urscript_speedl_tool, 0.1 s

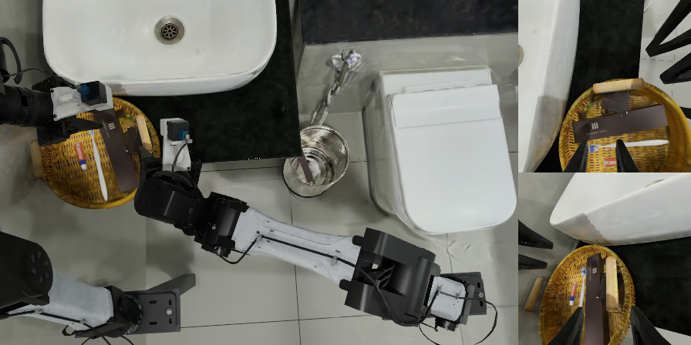R -194 712 168, -53 47 71, 81 53 25, 45. L -296 677 220, 48 87 15, 17 8 -98, 28. Camera 837, 0 98 18, 100 0 0

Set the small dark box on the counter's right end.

speedl(in_tool([0.000, 0.000, 0.000, 0.00, 0.00, 0.00]), a=5) # right
rq_move(132) # right
speedl(in_tool([-0.002, -0.003, 0.013, -0.03, 0.01, 0.06]), a=5) # left
rq_move(180) # left
